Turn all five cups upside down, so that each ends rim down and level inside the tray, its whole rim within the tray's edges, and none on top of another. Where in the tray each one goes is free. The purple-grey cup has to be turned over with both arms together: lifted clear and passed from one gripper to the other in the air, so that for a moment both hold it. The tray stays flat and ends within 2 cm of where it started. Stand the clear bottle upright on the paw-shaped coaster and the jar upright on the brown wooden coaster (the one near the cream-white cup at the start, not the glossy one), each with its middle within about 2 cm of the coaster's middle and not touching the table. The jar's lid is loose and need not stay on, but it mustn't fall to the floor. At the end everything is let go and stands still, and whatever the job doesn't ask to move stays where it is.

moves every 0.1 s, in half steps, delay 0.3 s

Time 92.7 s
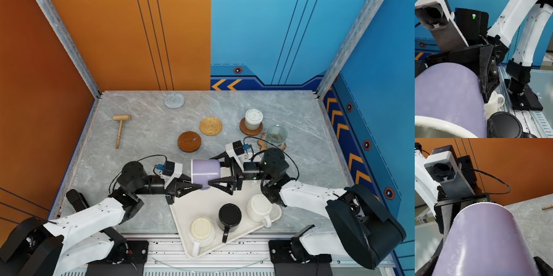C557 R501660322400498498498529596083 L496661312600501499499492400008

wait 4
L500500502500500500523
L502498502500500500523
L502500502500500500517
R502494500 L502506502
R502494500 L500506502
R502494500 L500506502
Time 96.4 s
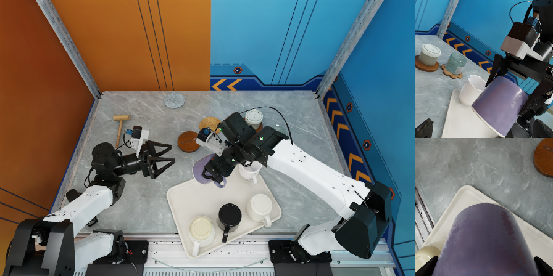C557 R503667330450586510555522581083 L473657338596501527524448418092

R544520480477520436490
R544528476479516446490
R548534472482514455490
R549534468485512463490
R542528470487508469490
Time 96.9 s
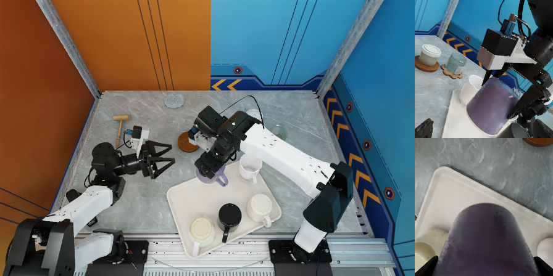C557 R503671332480598506567509574083 L473657338596501527524448418092

R534526475488506473490
R530528475488506475490
R530528475488506475490
R530526475488506477490
R530522473488504477490
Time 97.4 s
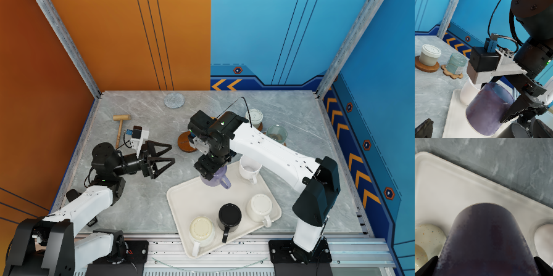C557 R505675332489599504570505571083 L473657338596501527524449418092

R530516473488504479490
R530512473488504481490
R530508473489502483490
R530508473489502483490
R530508473489502483490
